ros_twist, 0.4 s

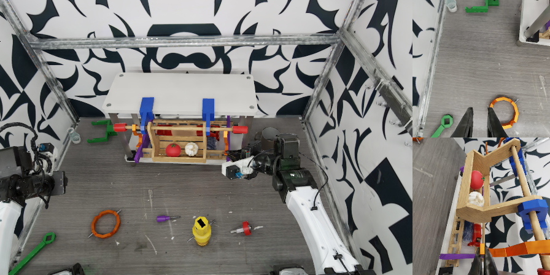R 324 -152 282, 52 79 -32, 52 1 85, 4. L 268 366 223, 57 6 -82, 9 -100 -1, 18. Camera -110 -83 889, 63 0 -77, -1 -100 -1

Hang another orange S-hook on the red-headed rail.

right_twist: {linear: {x: 0.020, y: 0.000, z: -0.020}, angular: {x: -0.01, y: 0.00, z: -0.01}}
right_gripper: {position: 0.000}
left_twist: {linear: {x: 0.000, y: 0.000, z: 0.000}, angular: {x: 0.00, y: 0.00, z: 0.00}}
left_gripper: {position: 0.018}
